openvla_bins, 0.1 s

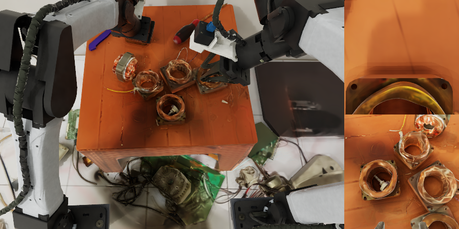R 75 -95 536, -69 22 69, 9 -92 38, 31. L -104 -247 738, 9 -10 99, 97 22 -7, 71. Camera 615, 2 -37 -93

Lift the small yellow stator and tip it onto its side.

128 128 128 128 128 128 83 128 128 128 128 128 128 82
